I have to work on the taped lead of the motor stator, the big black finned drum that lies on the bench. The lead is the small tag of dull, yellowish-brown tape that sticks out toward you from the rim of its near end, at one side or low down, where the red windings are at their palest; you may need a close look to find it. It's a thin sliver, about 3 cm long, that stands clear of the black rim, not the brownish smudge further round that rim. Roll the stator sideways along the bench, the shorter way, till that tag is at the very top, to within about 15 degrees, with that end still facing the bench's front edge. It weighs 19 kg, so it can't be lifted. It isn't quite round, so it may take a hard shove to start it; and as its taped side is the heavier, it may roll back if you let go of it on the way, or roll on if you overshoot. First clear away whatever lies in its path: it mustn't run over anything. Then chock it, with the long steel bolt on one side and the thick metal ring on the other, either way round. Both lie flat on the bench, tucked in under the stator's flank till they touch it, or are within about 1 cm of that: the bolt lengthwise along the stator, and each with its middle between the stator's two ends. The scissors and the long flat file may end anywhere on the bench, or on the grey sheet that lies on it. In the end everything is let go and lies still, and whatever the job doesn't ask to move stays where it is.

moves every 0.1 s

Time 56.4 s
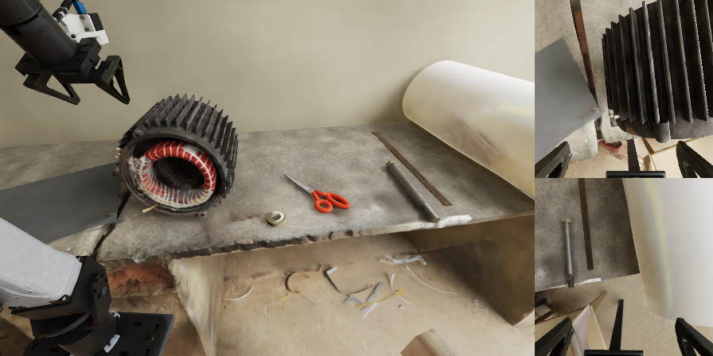C536 R646537351501589545600501495093 L426535360502588547600500495093

R487507503500497500500 L513496496502500500500
R473513506500495500500 L526491492505500500500
R463518508500493500500 L536487488507499500500
R473508506502496500500 L524487489507497499500
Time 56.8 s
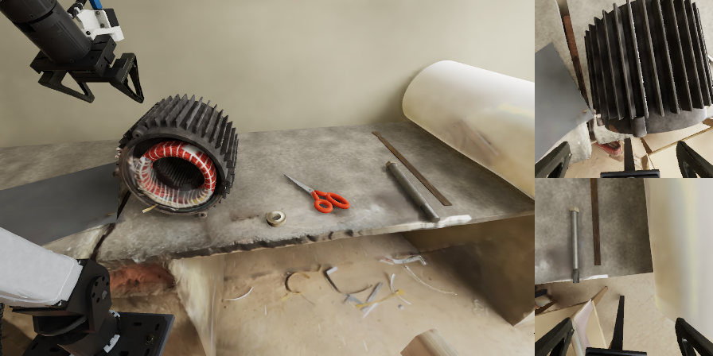C536 R637543352497591541600502503093 L435533357505587549599500489093

R476505507504498499492 L520487490507494499500
R472506508504498499492 L522489492507492499500
R463511509503495500495 L532488490507494499500
R474507507503497501500 L520489493506493499500
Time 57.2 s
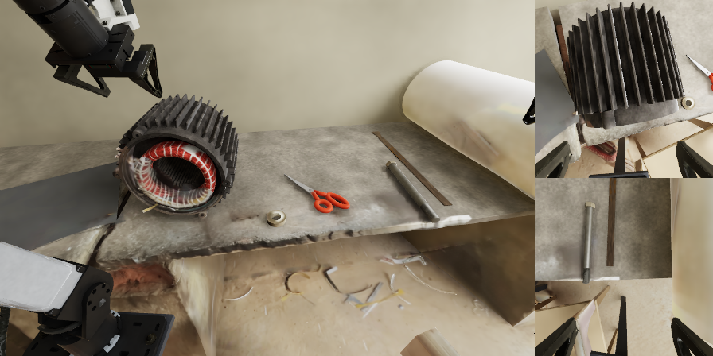C536 R627547354495591541599501511086 L446530353506584554599500488093

R476507509504498501495 L517490494508491499493
R472510510504498500495 L520491493509491499493
R462514511503495500500 L531490490510493499500
R473509509502497500500 L518492494508492499500
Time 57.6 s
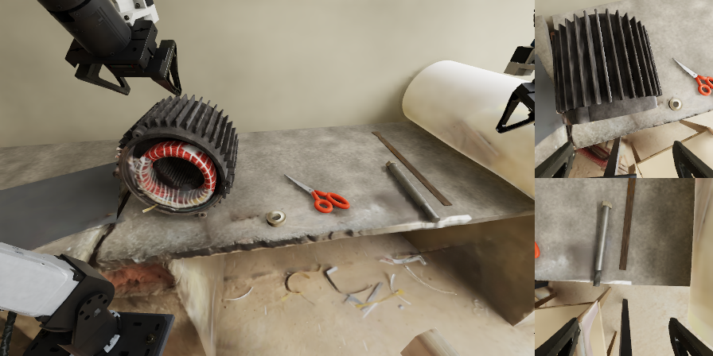C536 R617551355492591541598501518082 L457528349507581558599501487087

R475510512502498500495 L515498498508491499500
R472513512502498500495 L518504498508492499500
R462518512501495500500 L530509495508497499500
R472513510501497501500 L520504498507496498500
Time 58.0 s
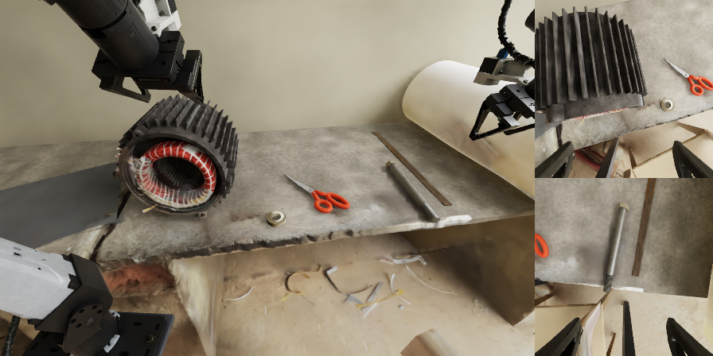C536 R607556357490591540597500524077 L466531346507579561599502486087

R473513511501498501495 L517506501507497498495
R471513511502497501495 L519511502506500498495
R461517512501495500500 L527519499505505499500
R471514509501496500500 L520512500505503498500
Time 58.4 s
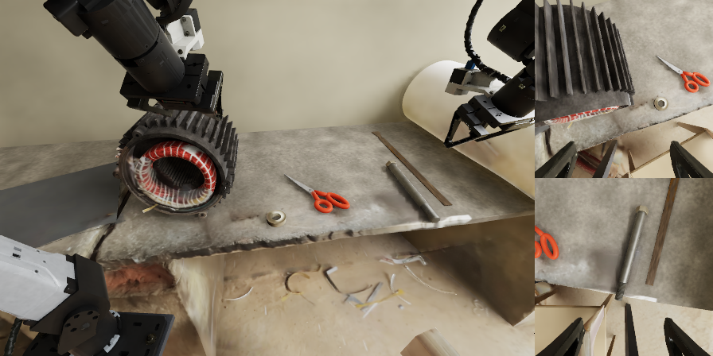C536 R598561360488591539595500530073 L473537344509578562598503481082

R472514510501497500495 L520511502506503496500
R470513511502497501495 L521514502506504496500
R461517512502495501500 L526522500505506497500
R470513510501496501500 L519514502505504497500
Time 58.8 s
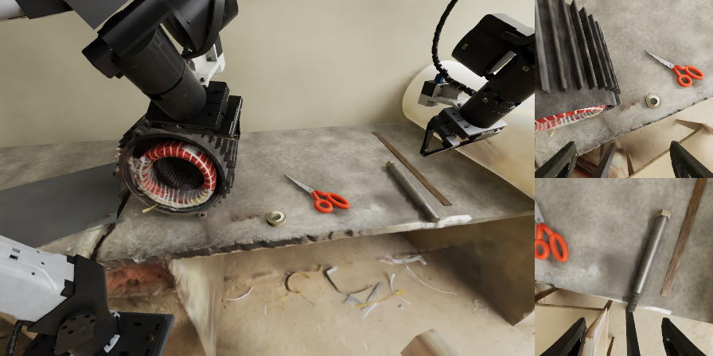C536 R588567362486592537593500536069 L480545343514577562597503474082

R470511511502496501500 L520514503505505496495
R468510512502496501500 L522517504506506496495
R459512513502494501500 L526525501505509497500
R467507512502496502500 L520516501504507497500
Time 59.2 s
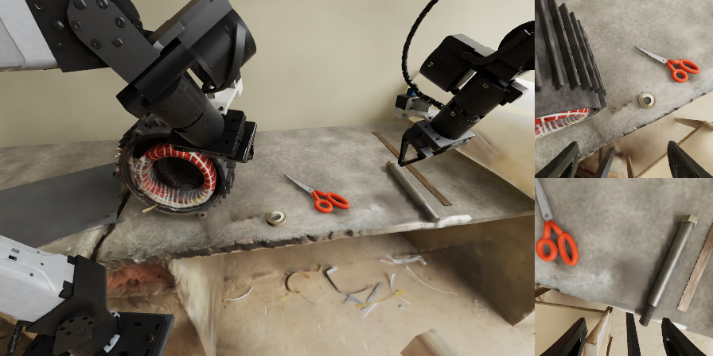C536 R579573363485593535591499542069 L485554343518576562595503468078

R467506513503496502491 L520515503504507496500
R465505513503496502491 L522519503504507495500
R456509514503494502495 L524530501504509497500
R466507511503495502500 L519521501503507497500
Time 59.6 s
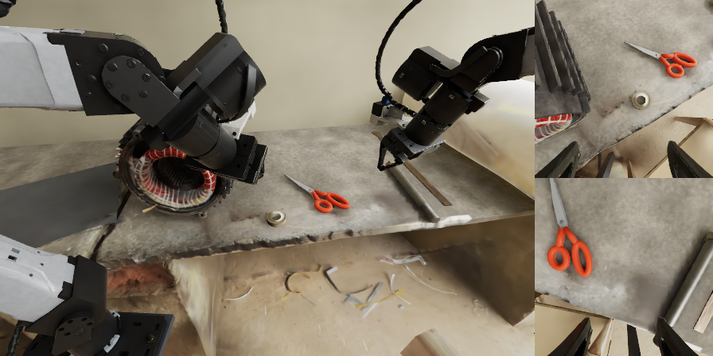C536 R569578366483593534588499548061 L489563342523576561592503462078

R467508511502495502500 L519520504504506496495
R465507512502495502500 L519523506504504495495
R456510514502493502500 L519534505503504496500
R465509509502494502500 L516525504503503497500
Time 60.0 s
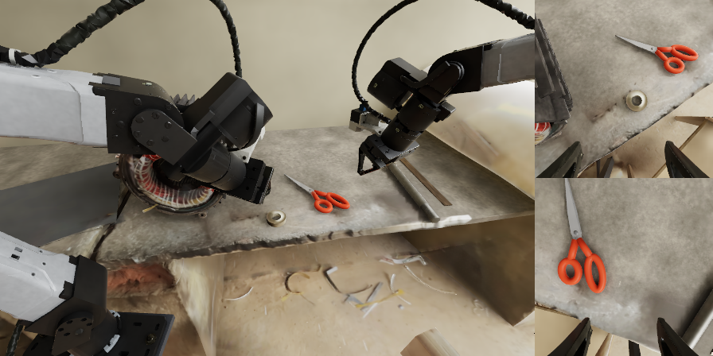C536 R559583369481592533585499552061 L493573343526575561591503458073

R466510507501494501491 L515523505503503496500
R464510509501493502491 L515523507504504495500
R458511511501492502495 L513531507504504496500
R466511506501492501500 L510525506503503497500
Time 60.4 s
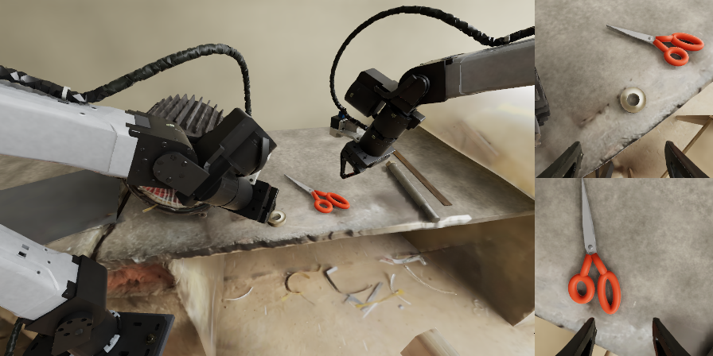C536 R550587372479592532582499557052 L495584343528574561589503455073

R471510504500493501500 L511518506503503496495
R473506504501494501500 L512511508504502494495
R473504505501494502500 L509513507503502495500
R476505502500494501500 L506514507503501497500
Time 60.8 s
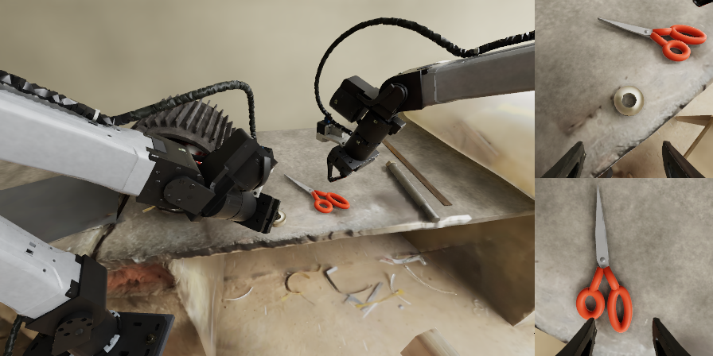C536 R543590373478592532580498560052 L497590344531573561588502453069

R480506501500495501500 L506510506503501497500
R483504501500496501500 L506507506502501497500
R485504500499496500500 L504506505502500497500
R484503500499496501500 L503506505
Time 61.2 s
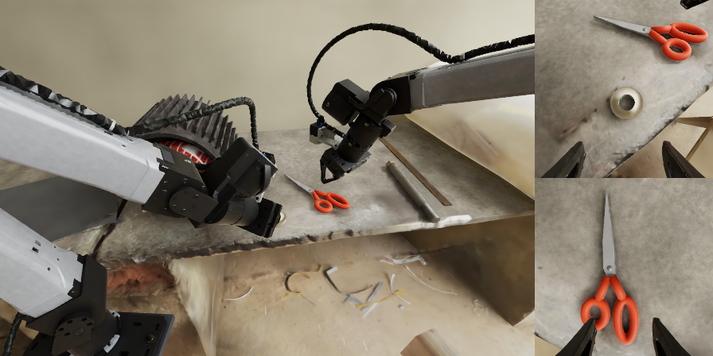C536 R540591375477592532578498562052 L498593344533572561588501452069

R485504499499496500500 L502508504
R486506497498496500500 L502508504501501499500
R489505496498496500500 L501506504
R492504496498497500500 L501503504
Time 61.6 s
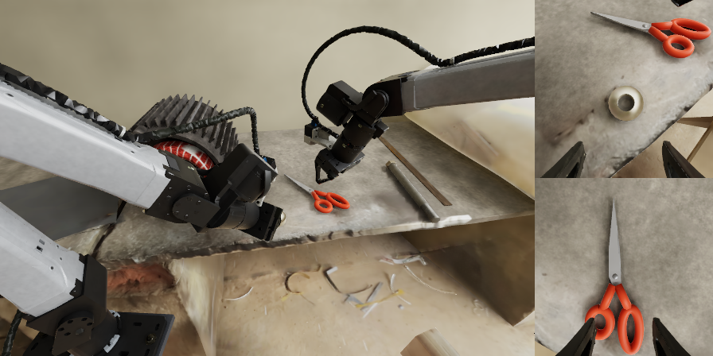C536 R537592375476592532577499563052 L498595345534572561587501451069

R495502496499497500500 L501501503
R495502496 L501500503
R495502496 L500501502
R495502496 L499501502
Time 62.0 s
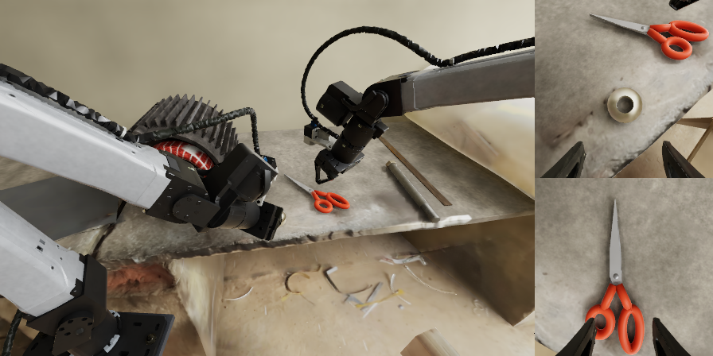C536 R537592375475592531577499564052 L499595345534571561587500451069

R495502496 L499501502
R496502497
R498501499
hold
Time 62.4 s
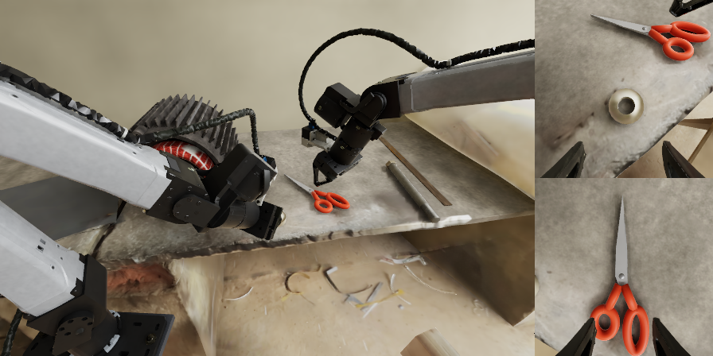C536 R536593374475592530576499565052 L499595345534571562587500451069

hold
hold
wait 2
R496512504499501499494 L505509508
R491522507499502499494 L510516514501499500500
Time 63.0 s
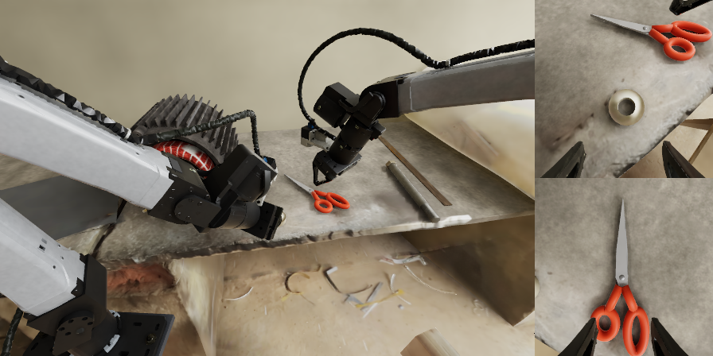C536 R535594375475592530576499565048 L499597346533571562587501451069

R490528508 L512517516
R492528506 L515510516
R492520507 L517501517503500495500
R490511509503502503500 L518498517503500495500
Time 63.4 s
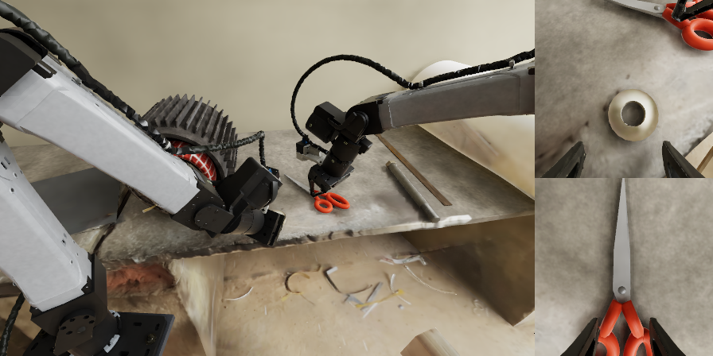C536 R534604376478594527576499565047 L500605350530573561588503452069

R489507510503502503500 L517496516503501495500
R490505509503502503500 L516494513503501495500
R492506508503502502500 L514494511503501496500
R494507506502502502500 L513495510502501496500
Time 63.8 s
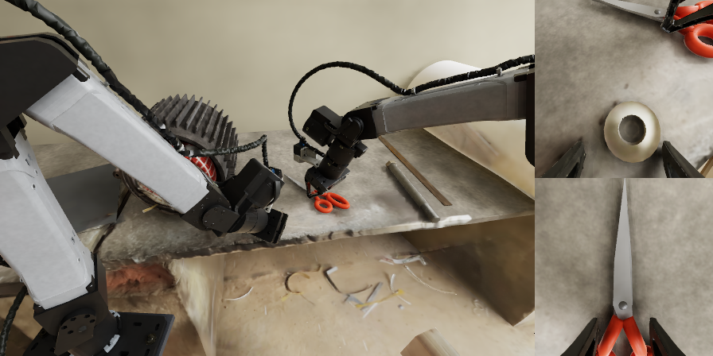C536 R532607377477593528576499565047 L502607352532572561588502452069

R494507506502502502500 L513496511502500497500
R494507507502502502500 L511498511502500497500
R494506506502502502500 L510498509
R496506505 L507498506
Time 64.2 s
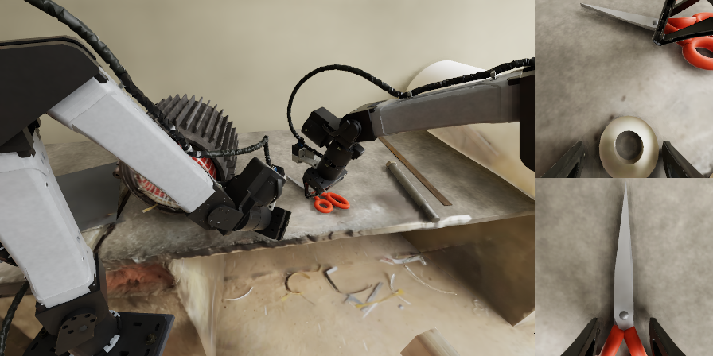C536 R531607378476593529576499565047 L504607355534570563588501452069

R498506503 L505498503
R498506502 L505498502
R499506502 L504498502
R499506502500502500460 L504498502500501500460
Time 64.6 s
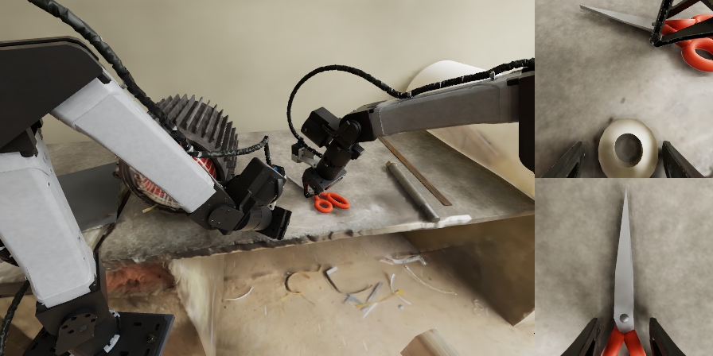C536 R530607379475592529576500565037 L504607355534570563588500452059

R499506501500501500460 L504498502500500500460
R501506500500501499473 L502499501500500500460
R501506499500501499474 L501499501500500500460
R501506499500501499474 L501499500500500500460
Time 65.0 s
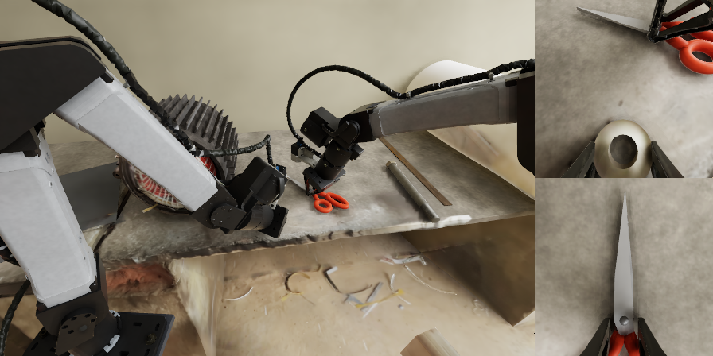C536 R530607379475592530576500565027 L505607355534570562588501452047

R501506499 L501499500500500500460
R501506499
R501506499
R501506499
R502505499
R502506499
R502505499
R502505499
R502505499
R502506499
R502505499
R502506499
R502506499
R502505499
R502481499 L497486500
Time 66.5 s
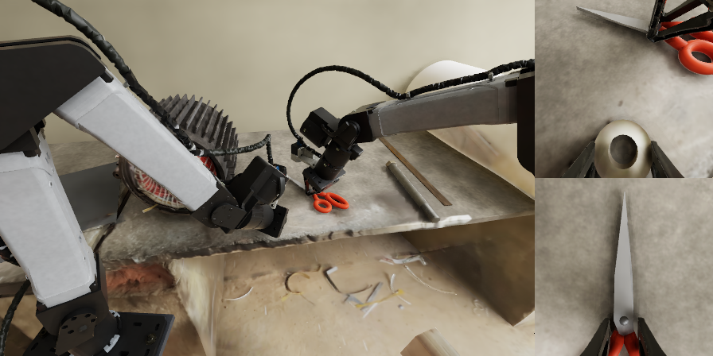C536 R530607379475592531577499564027 L505607355534571562588501452047

R501458499 L495472498
R506444500 L487472494
R511432500 L481477491502502498490
R516426500501500501475 L474492488
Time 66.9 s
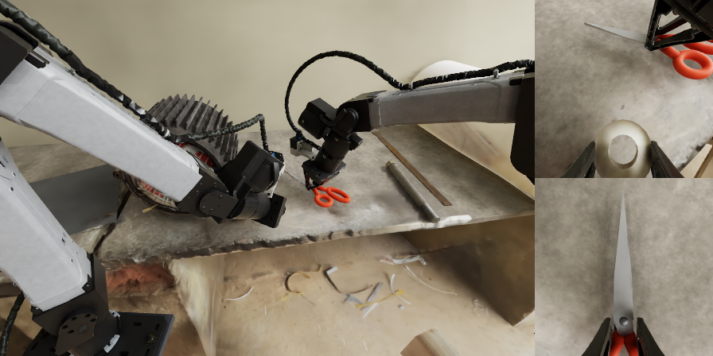C536 R530602379478593528577499564025 L503598354536568564587499451047

R515436500501500502476 L474505488499502502490
R526438503502503503476 L475507488499503502490
R538441507503506504490 L477503488501503500490
R548440509504508504490 L473501486501503499490
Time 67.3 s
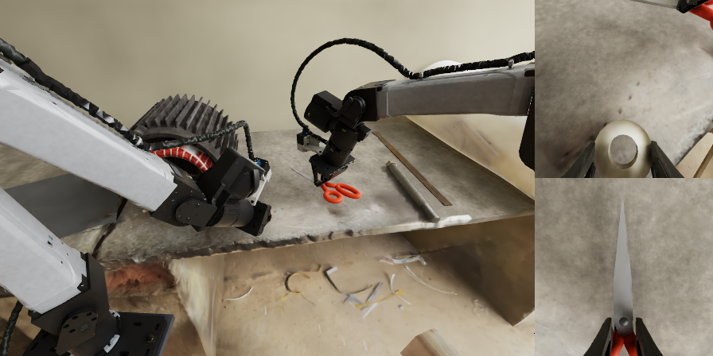C536 R537598378482595525579498561023 L494600350535570562587501450047

R538440509506507506490 L481499490502503499490
R535444510507506507490 L487501494502503498490
R535450510507506507490 L489507495501503499490
R540454511507507506490 L487511495
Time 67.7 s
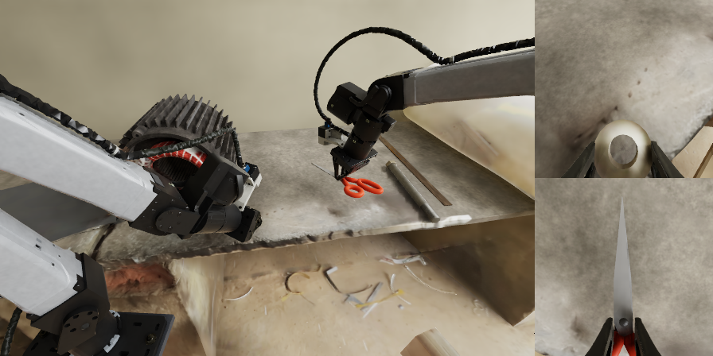C536 R550595379485596525583498555021 L490602348536570562586501448047

R531454512508506507490 L490507496502502498490
R533452514509506507490 L496505499503501497490
R535452513509506507490 L500505501503501496490
R541453513509507507490 L501508503502501497490
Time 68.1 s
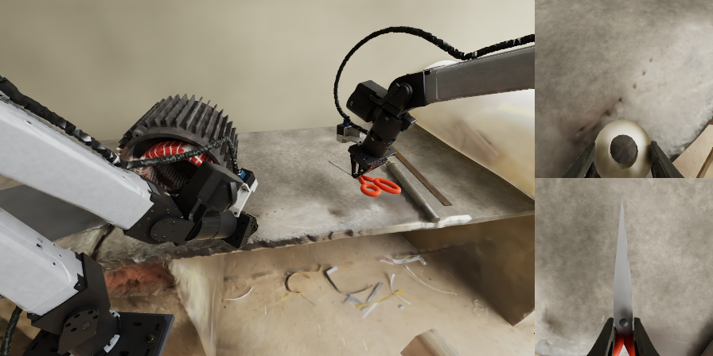C536 R562595381488596526588498548019 L488604348537569562585501448047

R532454512509505507490 L499509501
R533454513509505506490 L498506500
R534456512509504506490
R540458511509505505490
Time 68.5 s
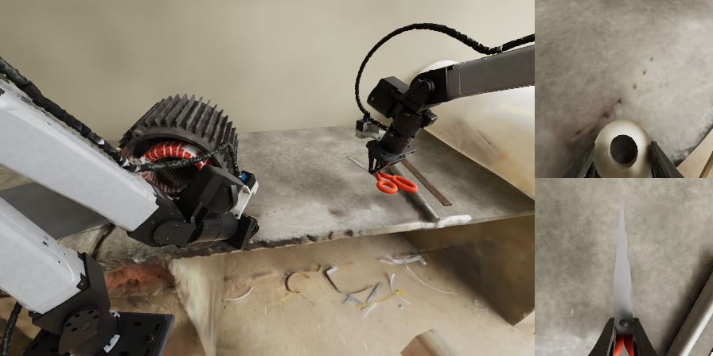C536 R574594383490595528591498540018 L488605348538569562585501447047

R533458510509503505490 L497502499
R534457512509504505490 L497503498500500499516
R534457511509503505490 L497503498500500499516
R540459510509504504490 L499501499501500499514
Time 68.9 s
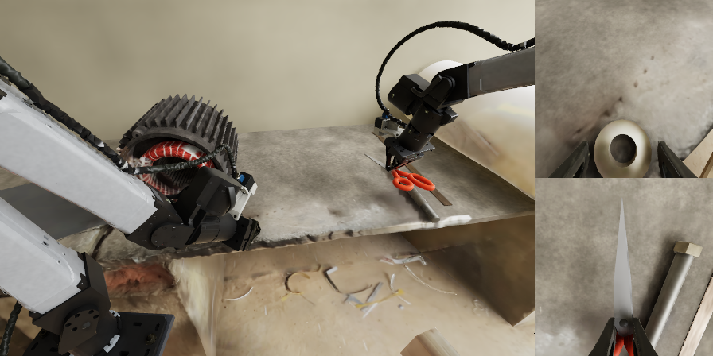C536 R585593385492595529594498533018 L488606348539568563585500447061

R532459508509503504490
R533459509509503504490
R535460509509503504490
R540461509509504504490 L499502499
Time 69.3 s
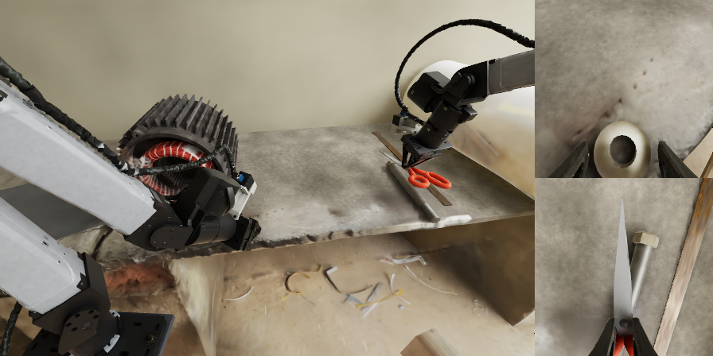C536 R597593387494595530596498526018 L488606348539567563585500447062

R533461508509503504490 L499502499
R534461509509503503490 L499502499
R534461509509503503490
R540462509509503503490
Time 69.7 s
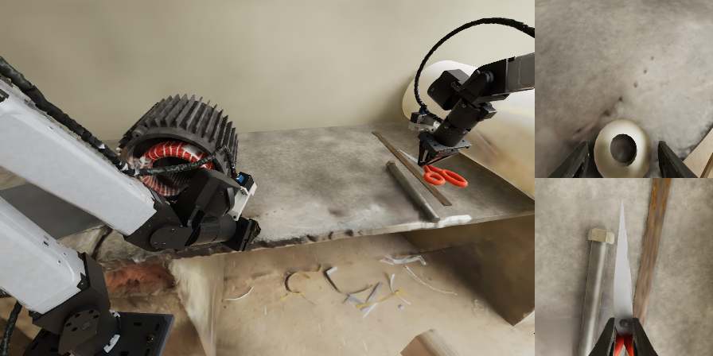C536 R609592389496595531598498519018 L488606348539567563585500447062

R533462507509502503490
R535463507509503502490
R534463507509503502490
R539465508509504502490
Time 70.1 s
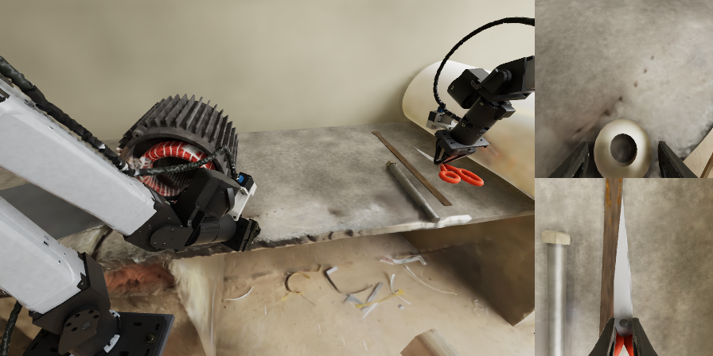C536 R621593391498595531599499512018 L488606348539567563585500447062

R532465507509503502490
R524479506509501501490
R515493505509499501490
R510499505508498501490
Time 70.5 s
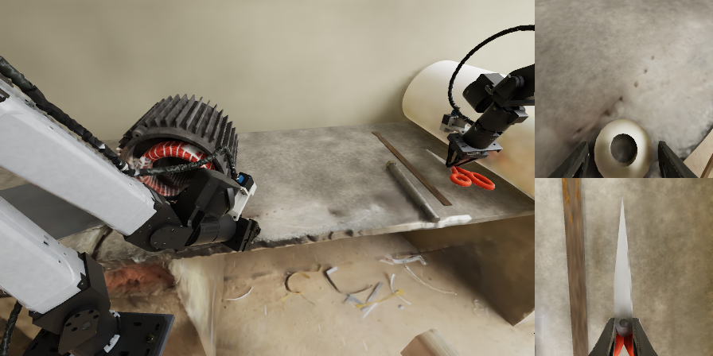C536 R629597390499595531600498507018 L488606348539567563585500447062

R507500507508498502490
R506498512509498502490
R503501511508497501490
R502501509507497501490
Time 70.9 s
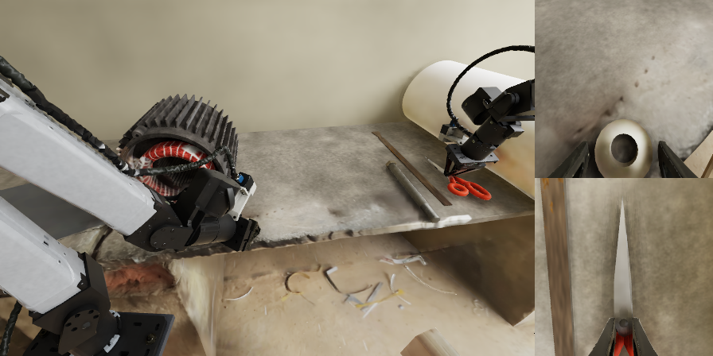C536 R630604390499595532600499507018 L488606348539567563585500448062

R502496509507497501490
R502489510508498501490
R502488510507498501490
R502491510507498501490
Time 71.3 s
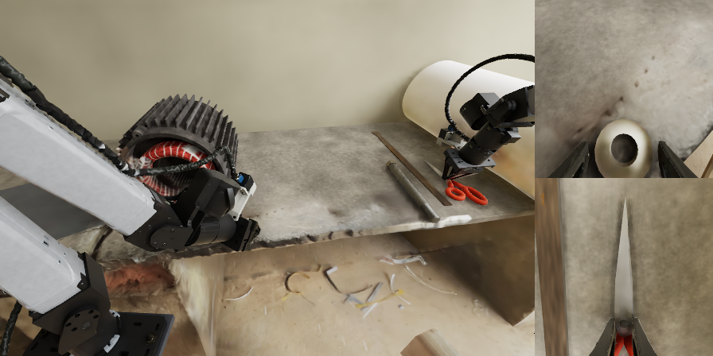C536 R630606390499594533600499507017 L488606348539567563585500448062

R502493510507498501490
R502496509507498501490
R502499510506498501490
R502501510506498501490
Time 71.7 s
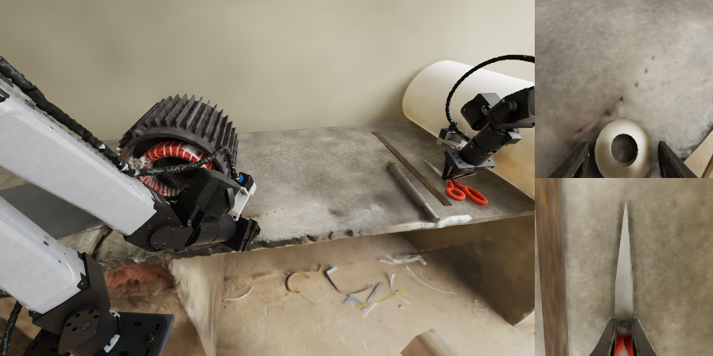C536 R630606390499594534600499507017 L488606348539567563585500448062

R502501509505498501490
R502500509505498501490
R502500509505498501526
R502500509505498501526
